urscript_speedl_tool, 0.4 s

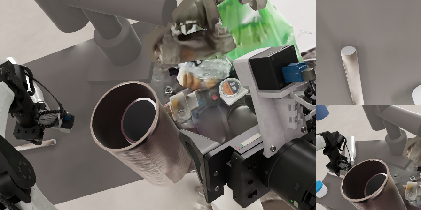R -37 362 170, -63 28 72, 77 37 53, 94. L -585 755 379, -28 95 -11, 4 -10 -99, 43. Camera 846, -26 84 47, 95 30 0

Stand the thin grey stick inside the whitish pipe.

speedl(in_tool([0.000, 0.000, 0.000, 0.00, 0.00, 0.00]), a=5) # right
rq_move(0) # right
speedl(in_tool([0.000, 0.001, -0.001, 0.00, 0.01, 0.00]), a=5) # left
rq_move(137) # left
